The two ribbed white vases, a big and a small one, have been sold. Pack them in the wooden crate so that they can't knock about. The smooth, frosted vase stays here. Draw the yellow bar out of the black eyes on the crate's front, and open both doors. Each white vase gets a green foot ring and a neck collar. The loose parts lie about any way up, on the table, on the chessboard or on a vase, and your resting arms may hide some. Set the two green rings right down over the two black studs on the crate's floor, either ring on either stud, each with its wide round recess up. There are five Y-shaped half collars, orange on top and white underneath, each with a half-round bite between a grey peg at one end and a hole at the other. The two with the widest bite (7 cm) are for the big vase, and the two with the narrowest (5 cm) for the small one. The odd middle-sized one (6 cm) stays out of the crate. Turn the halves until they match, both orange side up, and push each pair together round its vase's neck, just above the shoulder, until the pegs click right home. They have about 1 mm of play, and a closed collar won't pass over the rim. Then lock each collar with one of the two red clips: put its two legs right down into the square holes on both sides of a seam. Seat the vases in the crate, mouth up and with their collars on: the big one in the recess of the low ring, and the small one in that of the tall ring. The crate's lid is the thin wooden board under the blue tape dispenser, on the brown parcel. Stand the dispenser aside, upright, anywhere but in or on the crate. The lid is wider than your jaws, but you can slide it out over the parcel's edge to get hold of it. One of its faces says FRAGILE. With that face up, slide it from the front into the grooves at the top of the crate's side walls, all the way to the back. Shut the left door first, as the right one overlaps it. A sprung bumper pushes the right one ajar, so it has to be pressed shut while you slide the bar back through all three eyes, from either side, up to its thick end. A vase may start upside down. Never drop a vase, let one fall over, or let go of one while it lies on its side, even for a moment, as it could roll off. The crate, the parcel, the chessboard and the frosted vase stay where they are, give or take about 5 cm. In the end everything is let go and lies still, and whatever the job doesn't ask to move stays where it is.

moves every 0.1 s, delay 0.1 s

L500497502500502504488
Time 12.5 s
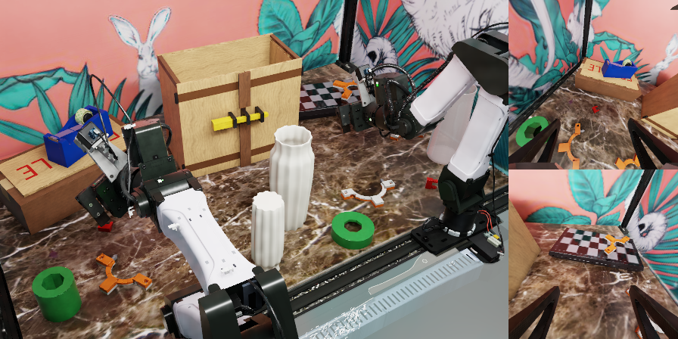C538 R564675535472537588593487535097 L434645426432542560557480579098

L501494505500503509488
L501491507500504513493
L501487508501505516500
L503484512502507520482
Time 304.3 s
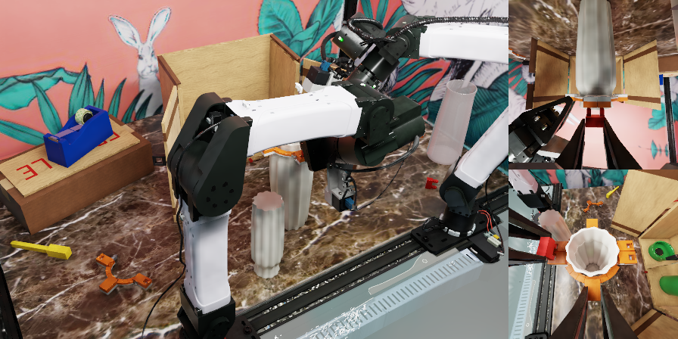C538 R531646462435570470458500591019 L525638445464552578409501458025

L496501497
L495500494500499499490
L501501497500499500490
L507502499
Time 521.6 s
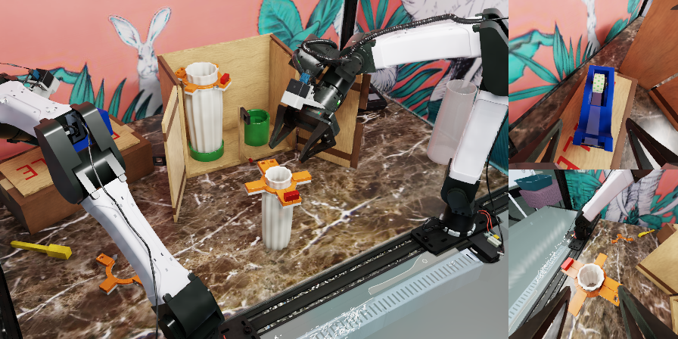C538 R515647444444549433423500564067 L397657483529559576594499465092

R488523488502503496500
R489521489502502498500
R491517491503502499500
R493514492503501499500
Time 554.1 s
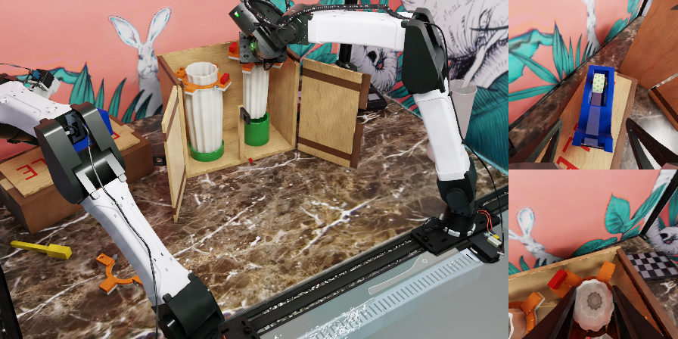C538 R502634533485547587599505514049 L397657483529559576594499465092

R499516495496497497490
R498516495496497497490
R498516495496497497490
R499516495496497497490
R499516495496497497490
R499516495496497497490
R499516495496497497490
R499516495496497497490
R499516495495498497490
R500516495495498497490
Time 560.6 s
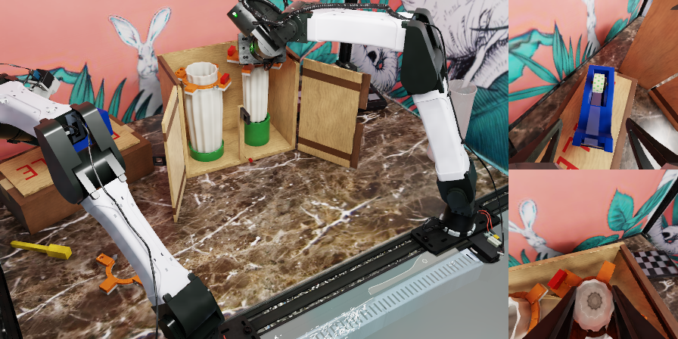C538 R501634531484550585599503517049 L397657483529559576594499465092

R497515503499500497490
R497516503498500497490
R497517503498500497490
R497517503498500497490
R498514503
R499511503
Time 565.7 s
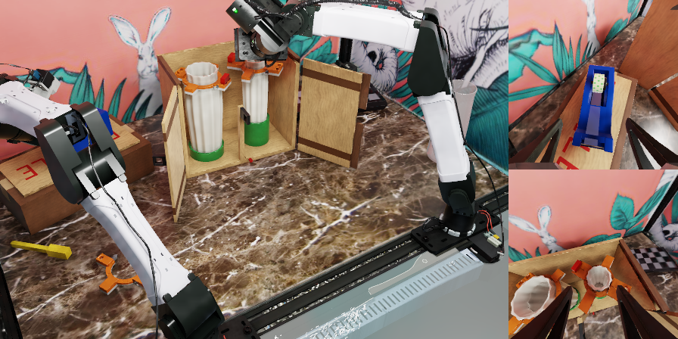C538 R500627520480550584598507519062 L397657483529559576594499465092

R513493498501502496500
R512495500501502496500
R510496501501502496500
R509499502501502496500
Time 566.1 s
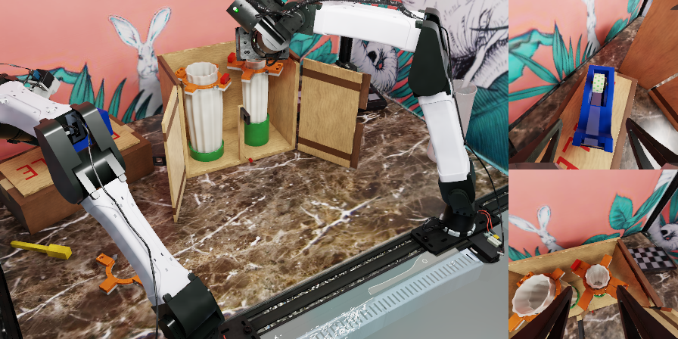C538 R501627520481551584598506518062 L397657483529559576594499465092

R509498502501502496500
R508498501501502496500
R508498501501502496500
R508498501501502496500
R508498501501502496500
R507498500501502497500
R507498500501502497500
R507498501501502497500
R508498501501502496500
R507498501501502496500
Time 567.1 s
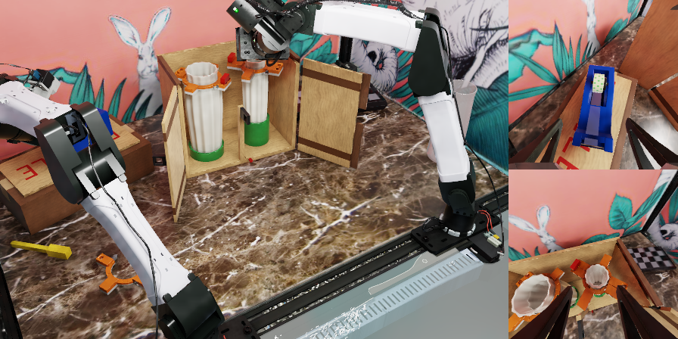C538 R501627520482551584598506518062 L397657483529559576594499465092

R507498501501502496500
R507498501501502496500
R508498501501502496500
R508498501501502496500
R516498496498498495500 L503503507500500499500
R525499492494494494500 L506507515
R539499489492492492500 L510512519499501498500
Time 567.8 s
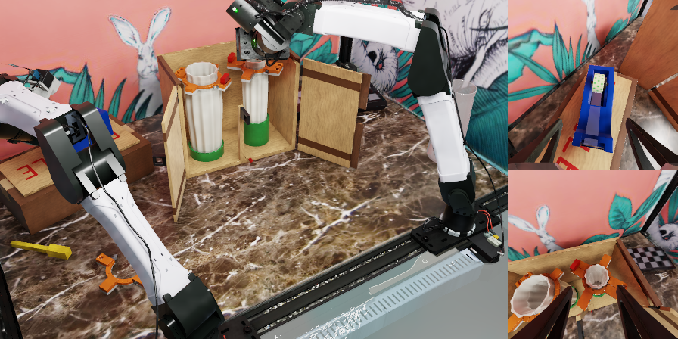C538 R502628520482552584598505518062 L398657483529559576594499465092

R550492488492491493500 L512518521499501498500
R542487491494493496500 L507519515498500498500
R542489490495494496500 L502518510
R542495490494494495500 L499517508
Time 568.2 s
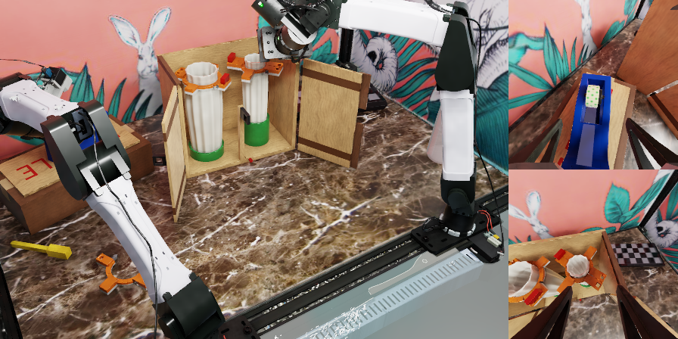C538 R513627518479558579597503523062 L402659489532558575593497462092

R549503489493493493500 L499518508498499499500
R538499491495495495500 L500516506
R539496490496495496500 L501515507
R540497489495494496500 L501513508
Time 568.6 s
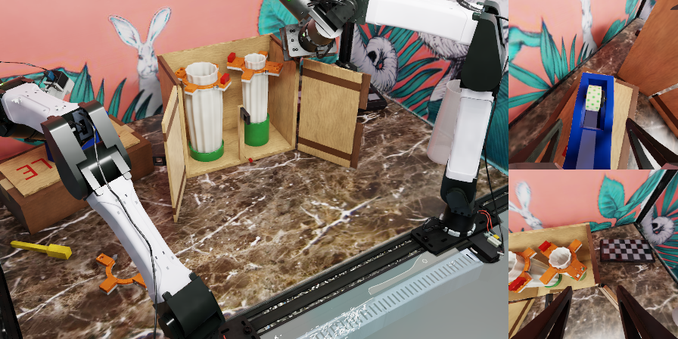C538 R525626517479562576597502526062 L403662490533558575593496463092

R548503488494494494500 L502514508
R539499490495495495500 L501514506
R539499488495494496500 L500514505
R540503487495493495500 L499511505
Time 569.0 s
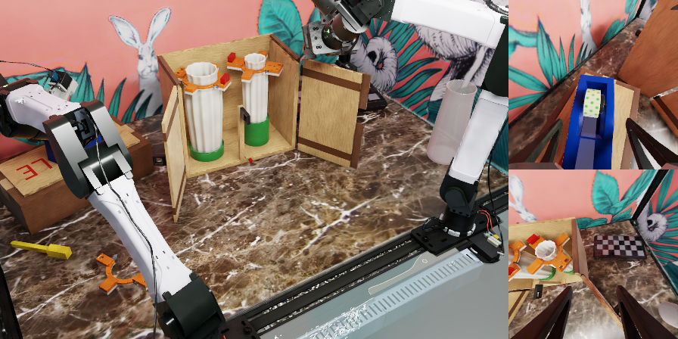C538 R536626515477565573596502529062 L404663492533558575593496463092

R548507485493493494500 L499512505
R552504485494493494500 L500513505
R551503483494492495500 L500514505
R548506481493491494500 L500515504
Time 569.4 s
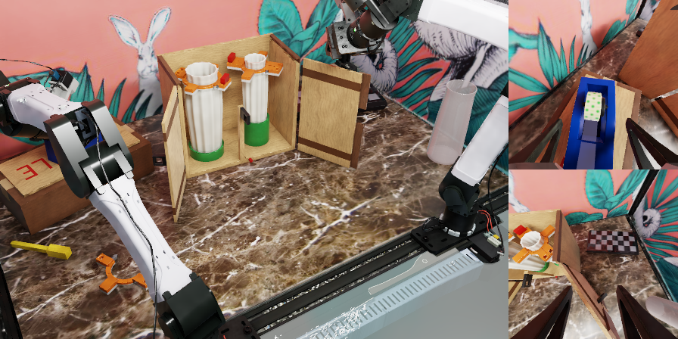C538 R551626514476568569595502531062 L404663493532558575593497463092

R547509481492490494500 L500516504497499499500
R545511480492489495500 L500516504497500499500
R543512479492489495500 L501517504497500499500
R542512478492489495500 L500514504497500501500
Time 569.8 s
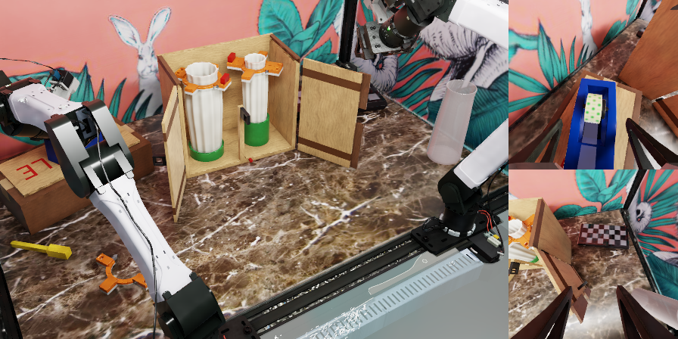C538 R565627512476571566594501534062 L404663494532557575593497463092

R541511478493489496500 L498511502498500502500
R540512479493490496500 L497508502498501503500
R536513479493491496500 L497509502498501503500
R528512481493491497500 L498509502498501503500
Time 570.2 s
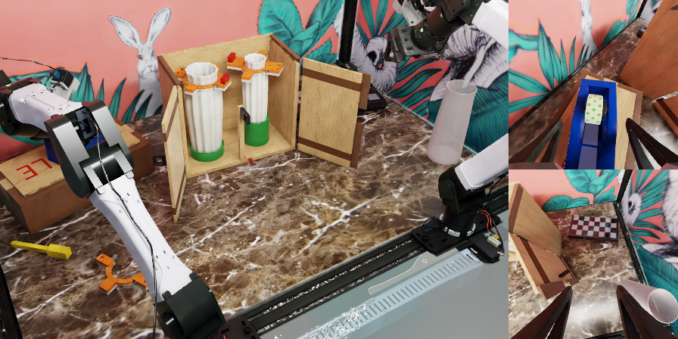C538 R581628510477574563594501534062 L404663494532557575593497463092

R522513482493492497500 L499508501
R514511483494492498500 L499508501
R510510484495493499500 L499509501
R508509485495494500500 L499508501
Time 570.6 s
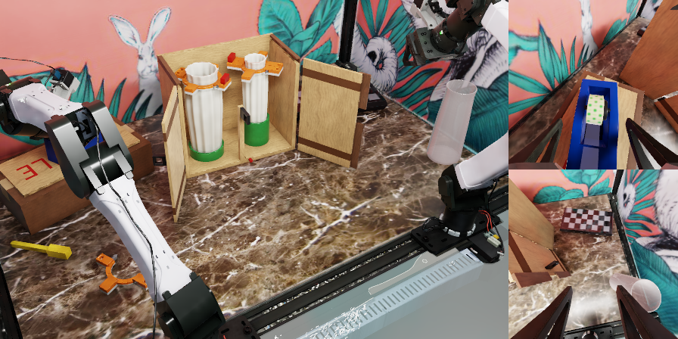C538 R589630509478577560594500535062 L404663494532558575593498462092

R507509487495496500500 L499508501
R506509487495496500500 L499508501
R503508488495496500500 L499508501
R502505490496497500500 L499508501
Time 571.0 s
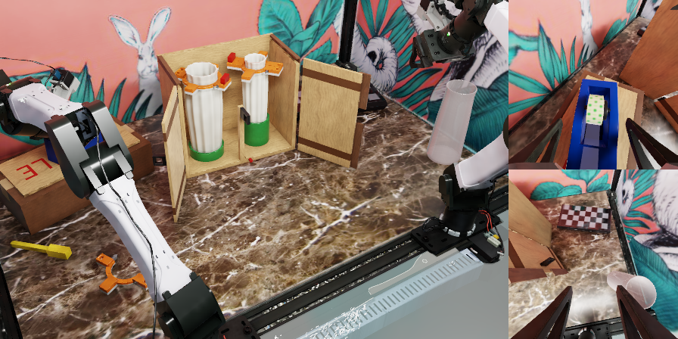C538 R593631509479578559594500535062 L404663494532558575593498462092

R500503492497499500500 L499508501
R500500495 L499508501
R500499495498500500500 L499508501
R500499494 L499508500
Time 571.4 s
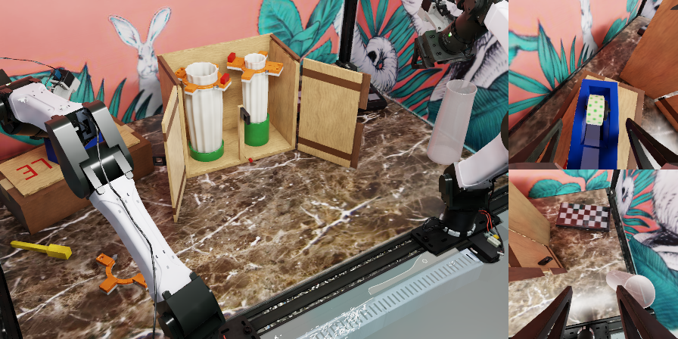C538 R594632509479579558594500535062 L404663494532558575593499462092

R500497493 L499508500
R500496492 L500508501
R500496492 L499508500
R500496492 L499508500
R500496492 L500508501
R500496493 L500508501
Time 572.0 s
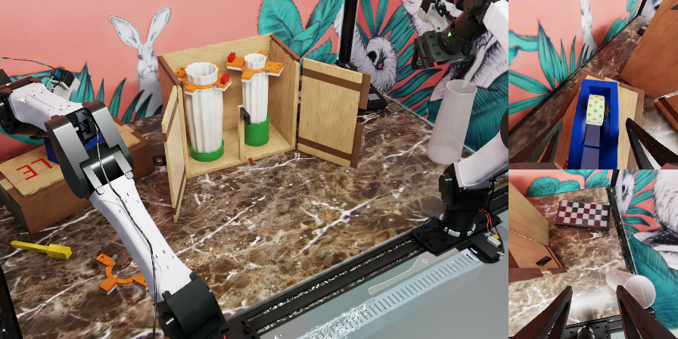C538 R594632509479580557594500534062 L403663494532558575593499462092

R500497494 L500508501
R499499496 L499508500
R499501498 L499508500
L499508501
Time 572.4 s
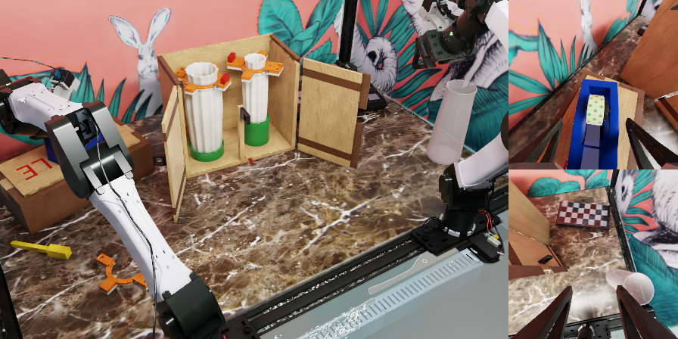C538 R594631508479579557594500534062 L403663494532558575593499462092

L500508501
L499508500
L499508500
L500508500
L499510501
L499513501499500501500
L499516501
L500518500
L501519499497500500500
L501520498496499499500
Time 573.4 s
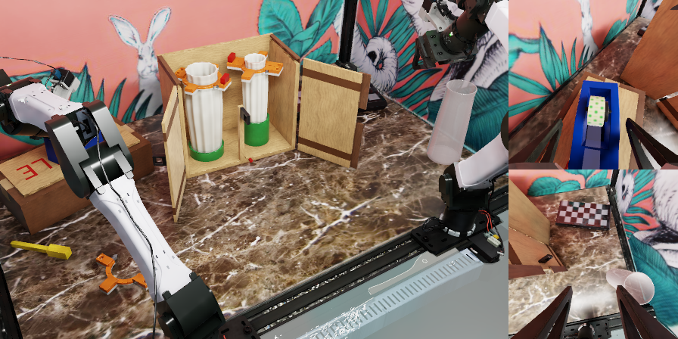C538 R594631508479580557594500534062 L403663495531557576592500462092

L501516498496499499500
L500512499496499499500
L500512499497500499500
L500513499496500499500
L500512499496500499500
L500512499497500500500
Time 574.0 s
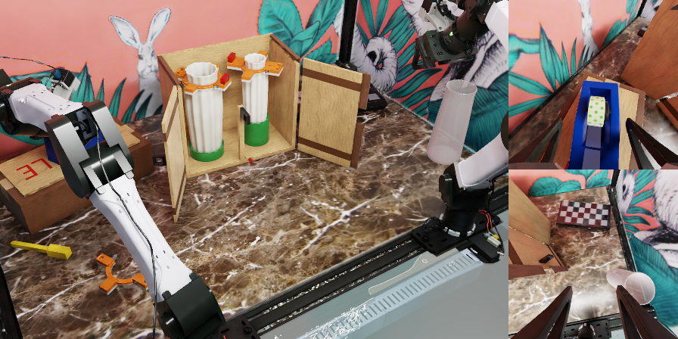C538 R594631508479580557594500535062 L403663495531557576592500462092

L500512499
L500512499
L500512499
L500512499
L500512499
L500512499
L500512499
L500512499
L500512499
L499515496492497501500
L498518494488494502500
L499517494487494502500
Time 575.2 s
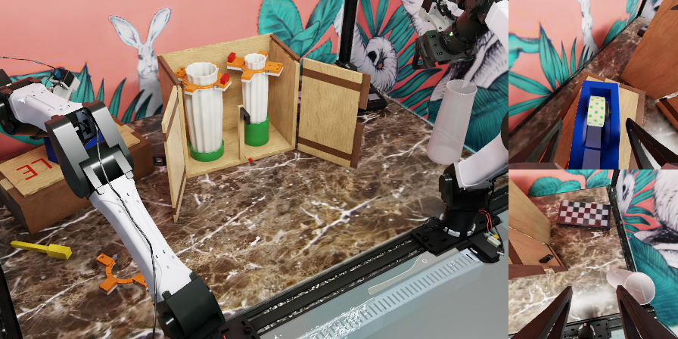C538 R594631508479580557594500535062 L403663495531558576593500462092

L499516495487494502500
L500515496487495501500
L501509497490496500500
L502502497494497498500
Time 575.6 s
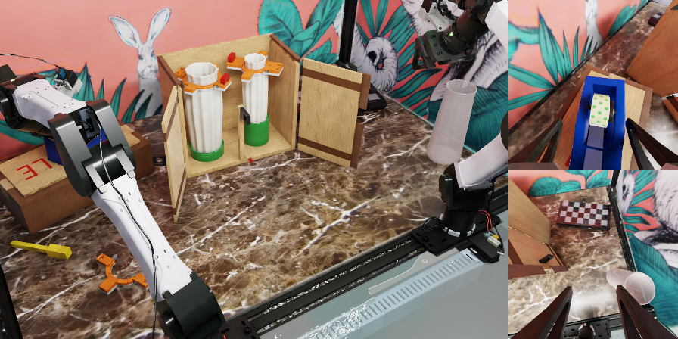C538 R594631508479580557594500535062 L402665495524565572594502466092

L503501497496498497500
L503500498497498497500
L503500498497498497500
L503500498498498497500
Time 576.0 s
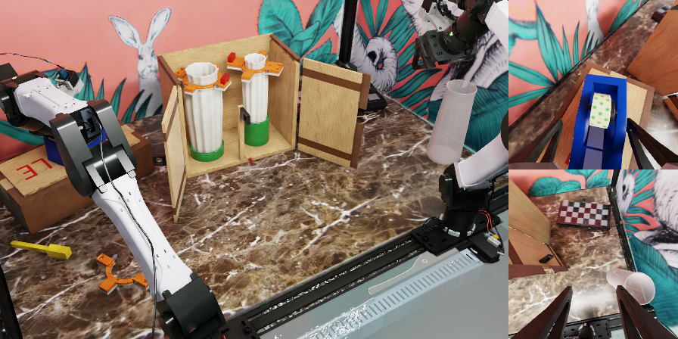C538 R594631508479580557594500535062 L402665495523567570594502467092

L503500498498499497500
L503500498498499497500
L503500498498499497500
L503500498498499497500
L503500498498499497500
L503500498498499497500
L503499498498499497500
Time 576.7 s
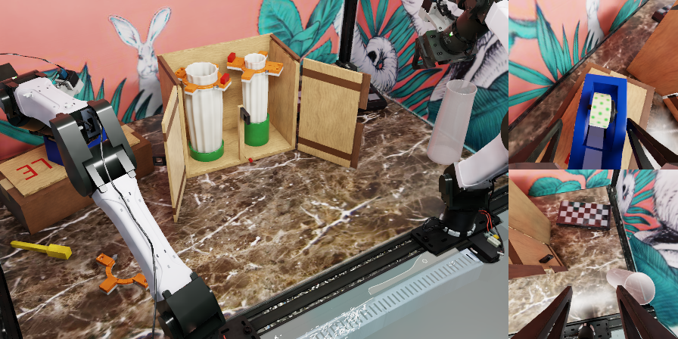C538 R594631508479580557594500535062 L402665494523568570594501467092

L502499499
hold
L499498501
L499498501
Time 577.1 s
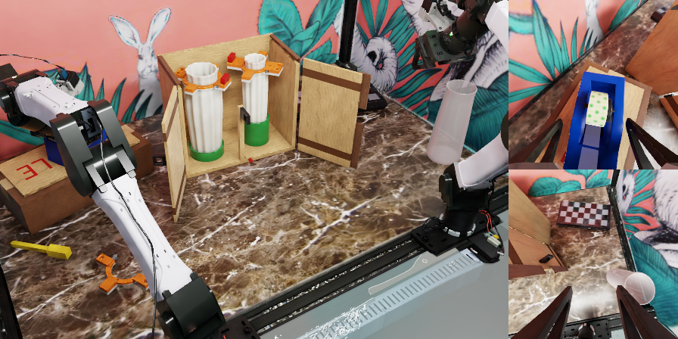C538 R594631508479580557594500535062 L403666494524569569595499468092

L499498501501500500460
L499498502501500500460
L499498502501500500467
L500501500500499498485
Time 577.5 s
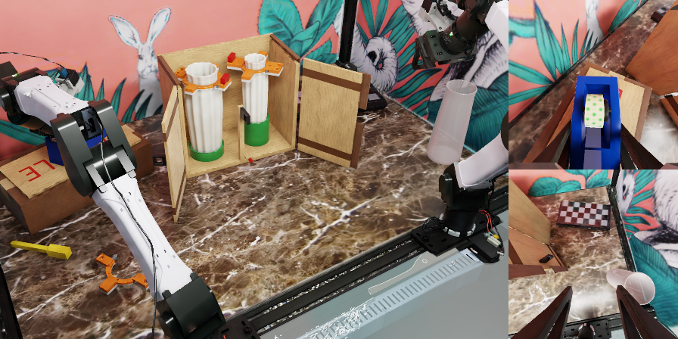C538 R594631508479580557594500535062 L403665494524568569595500467056

L500501500500499498486
L500501500500499498486
hold
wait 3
L505483501504502497490
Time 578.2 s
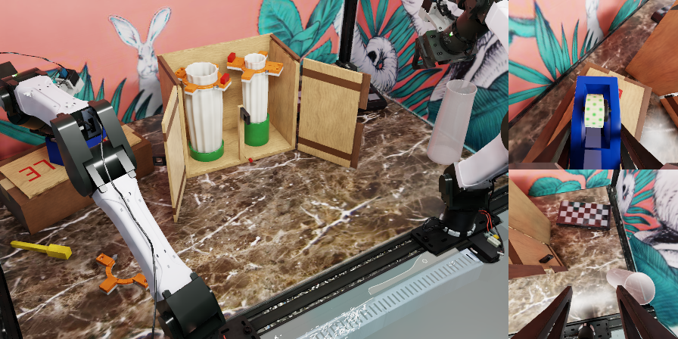C538 R594631508479580557594500535062 L403665494524568569595500468056

L511465502509504496490
L512453500511505497490
L513441497513505499490
L514430496516506501490
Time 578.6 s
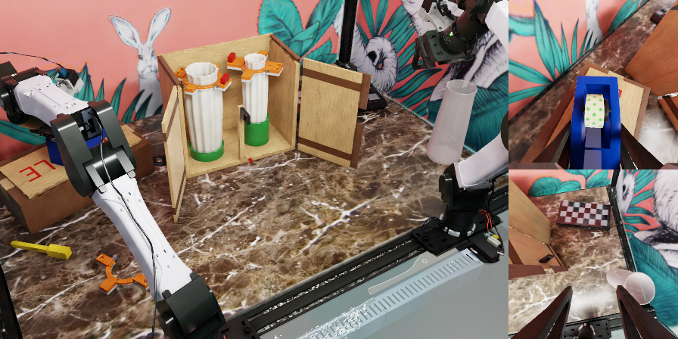C538 R594631508479580557594500535062 L404665494525569568595497468056

L513419496519506504490
L512420498519506505490
L510420499520506506490
L507421502521506507490
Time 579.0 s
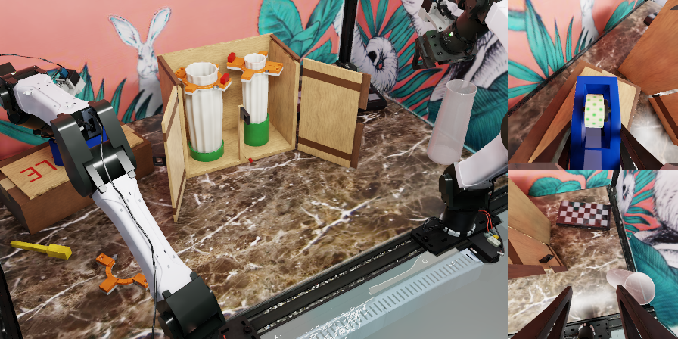C538 R594631508479580557594500535062 L406664492529569567594492467056

L505421503521505509490
L504421504521505509490
L504421504522505510490
L504421504522505510490
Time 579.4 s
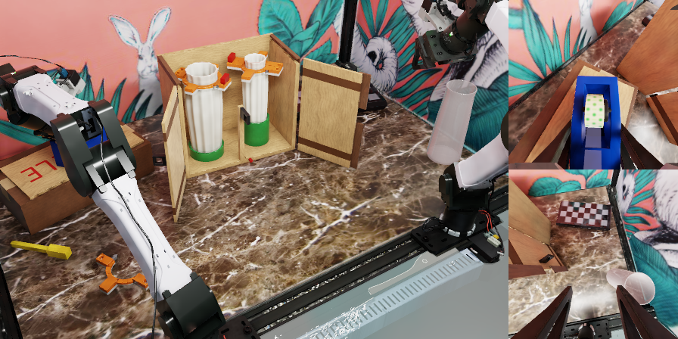C538 R594631508479580557594500535062 L407664491530569566594490467056

L504421504522505510490
L504422504522505510490
L504423505521505509490
L503424505521505509490
L503424505521505509490
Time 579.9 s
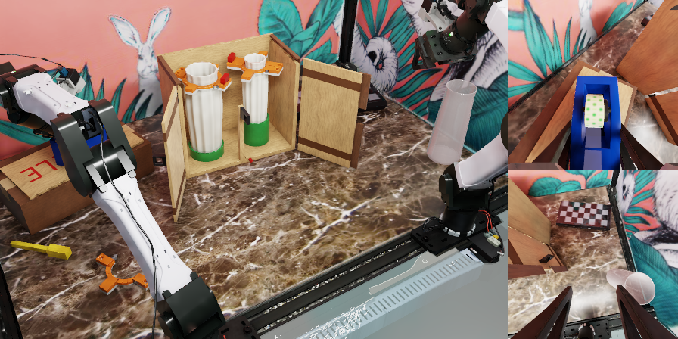C538 R594631507479580557594500535062 L407664491530569566594490467056

L502423506522505510490
L500500500500500500490
hold
L500497501
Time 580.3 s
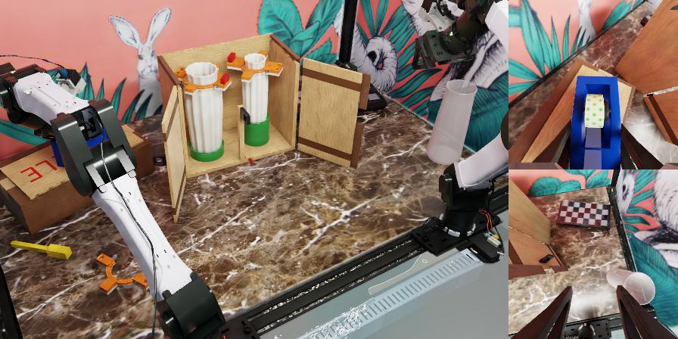C538 R594631507479580557594500535062 L407664490531569565594488468056

L498494501
L498496500
L499499500501500500490
L500500500
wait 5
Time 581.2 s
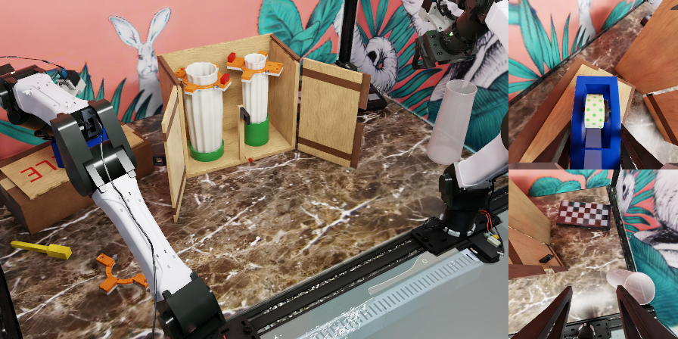C538 R594631507479580557594500535062 L407664490531569565594488468056

L499497501502500503490
L497493502503500505490
L497490502504500507490
L497488502505500508490
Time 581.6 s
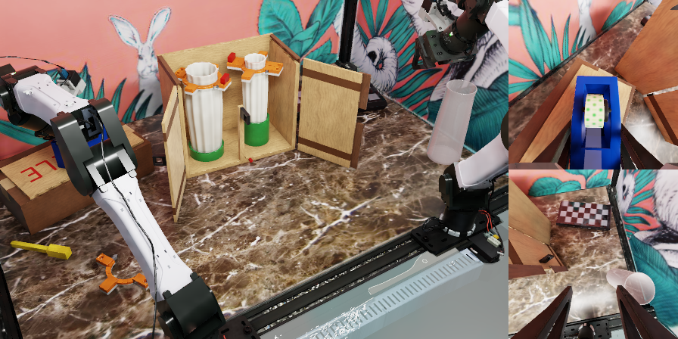C538 R594631507479580557594500535062 L408664490531569566594489468056

L498485500505500509490
L499483499505500509490
L499483499505500507490
L499482500504500506490
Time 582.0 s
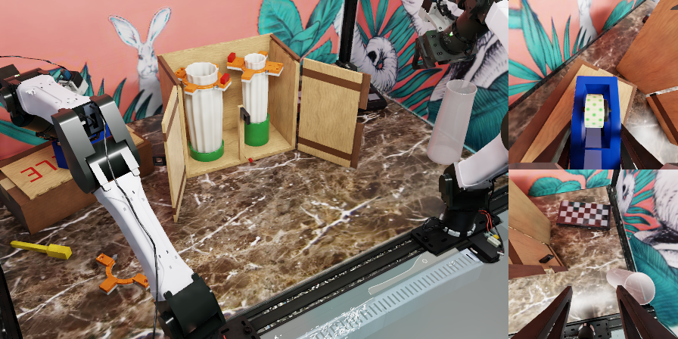C538 R594631507479580557594500535062 L408664490528569567594493468056

L498482500504500505490
L498482500504500505490
L498482500504500505490
L498482500504500505490
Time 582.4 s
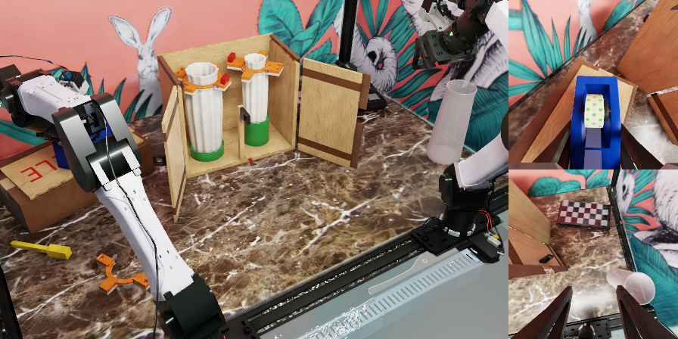C538 R594631507479580557594500535062 L408664490527569567595494468056

L498482500504500504490
L498482500503500504490
L498482500503500504490
L498482500503500504490
L498482500503500504490
L498482500503500504490
L498482500503500504490
L498482500503500504490
L498483500503500504490
L498483500503500504490
L498484500503500504490
L499484500504500503490
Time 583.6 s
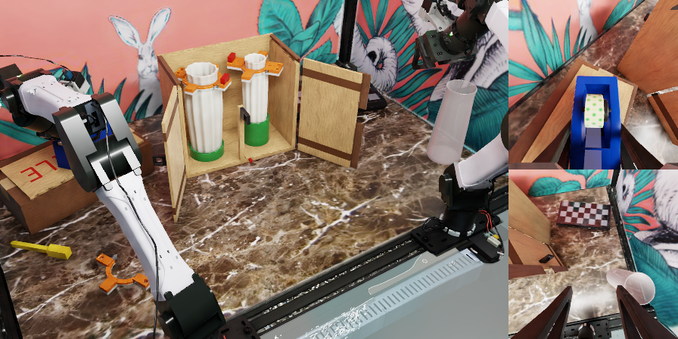C538 R594631507479580557594500535062 L408664490527569567595495468056

L499484500504501503490
L499484500504501503490
L500484501504501503490
L500484501504501503490
L500484501504501503490
L500484501504501503490
L500484501504501503490
L499484501504501503490
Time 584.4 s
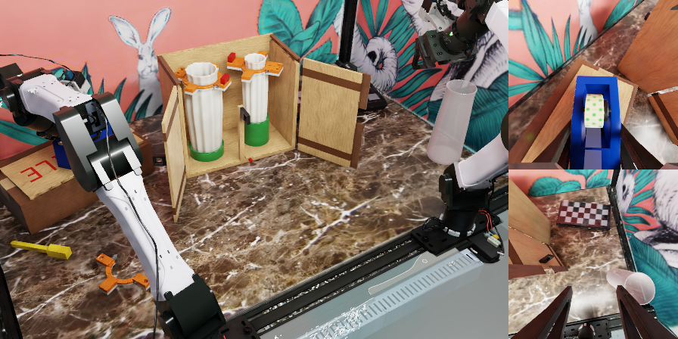C538 R594631507479580557594500535062 L408664490526570567595495468056

L500485502504501502490
L500486504505501502490
L499486505506502502490
L499486505506502502490
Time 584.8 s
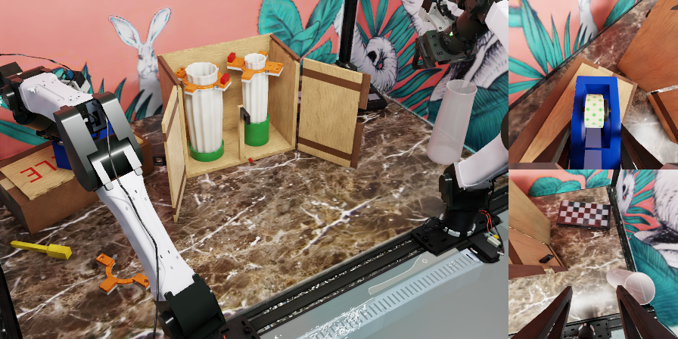C538 R594631507479580557594500535062 L408664489525571566595495469056

L500486505506502502490
L499486505506502502490
L499486505506502502490
L499486505506502502490
L499486505506502502490
L500486505506502502490
L499486505506502502490
L499487505506502502490
L499488505506502502490
L499488505505502501490
L499488505505501501490
L499488505506501501490
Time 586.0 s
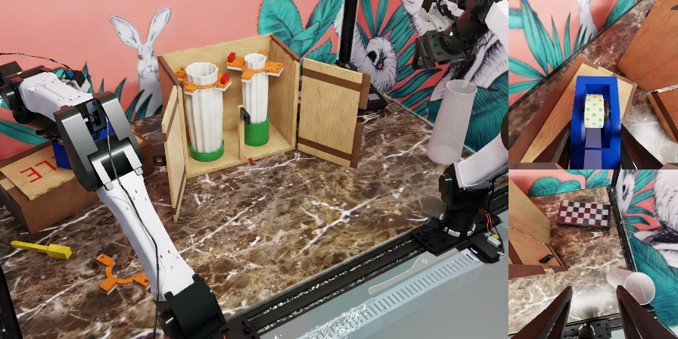C538 R594631507479580557594500535062 L408664489525571566595495469056

L499488506506501502490
L499488506506501502490
L499489506506501501490
L498491506505501501490
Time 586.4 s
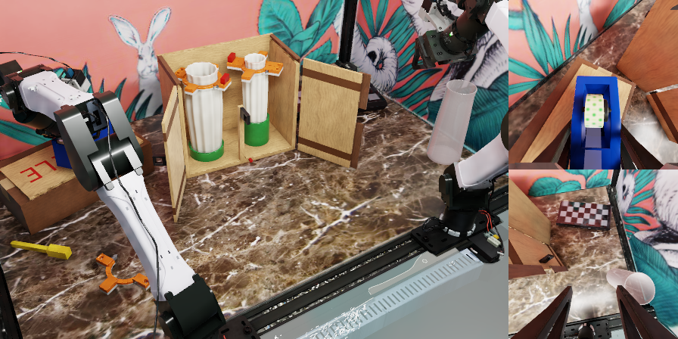C538 R594631507479580557594500535062 L408663489525571566595496469056

L499492506505501501490
L499493506505501501490
L500488504505502500490
L502483501504502500490
L505472499505502500490
L505461497507502501490
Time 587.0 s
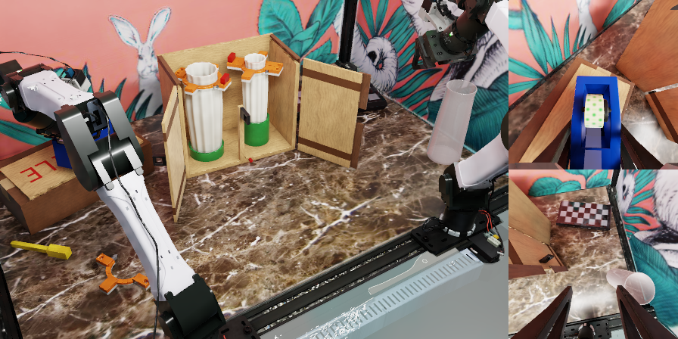C538 R594631507479580557594500535062 L409662488526571565595495469056

L508449490510502501490
L510440483512502500490
L516436475513502499490
L523440470513502496490
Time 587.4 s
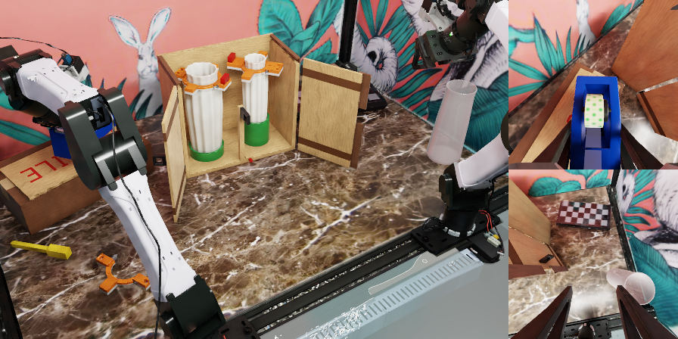C538 R594631507479580557594500535062 L411647483523569569595499470056

L532448470511503494490
L537453473510504493490
L540456476510505493490
L541458477510505493490
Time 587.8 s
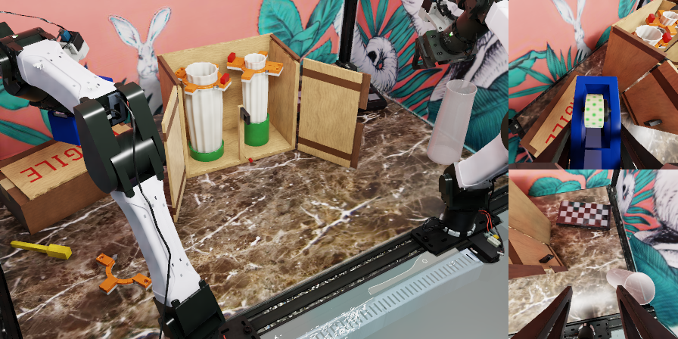C538 R594631507479580557594500535062 L419632472523564573595500470056

L543460478510505493490
L545461479509505493490
L543467483508506493490
L541473487508506494490
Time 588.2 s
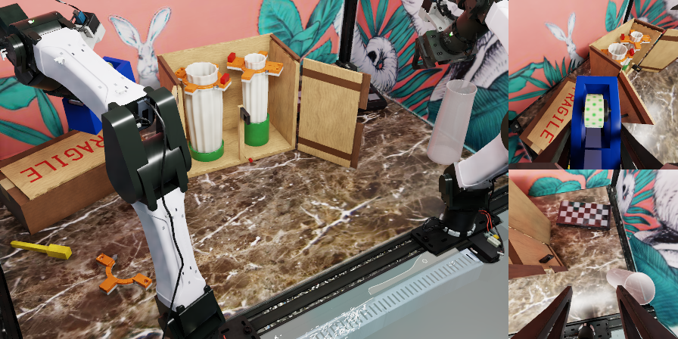C538 R594631507479580557594500535062 L432619463524559577595502468056

L536481492507506494490
L537486493506507494490
L538486494506507495490
L535488495506507495490
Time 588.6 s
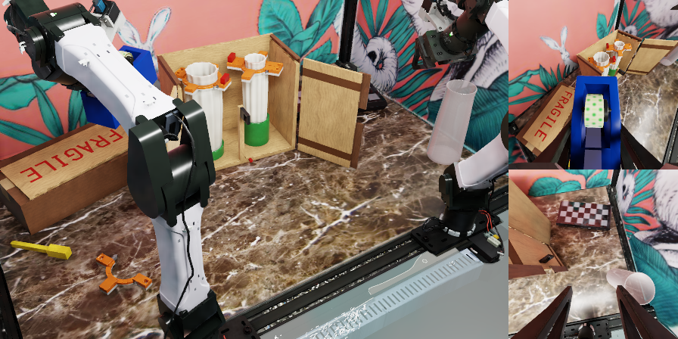C538 R594631507479580557594500535062 L443611456526556578594503466056

L538491494506507496490
L538494494507507497490
L534498496506507498490
L531504498507508499490
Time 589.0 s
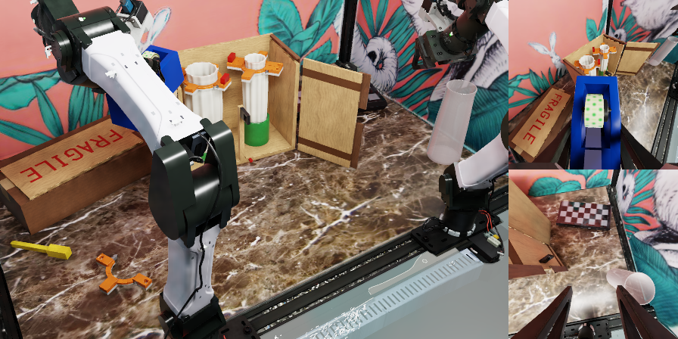C538 R594631507479580557594500535062 L457609449530554578592503462056

L528510501507508501490
L523514504506507501490
L520521507505506502490
L514525510506505503490
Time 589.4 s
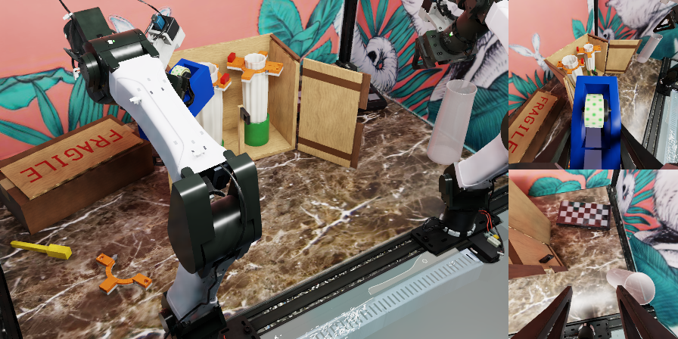C538 R594631507479580557594500535062 L469613443536553577589504455056

L510527512505504504490
L506531515504504504490
L504532519505504505490
L502531521505503505490
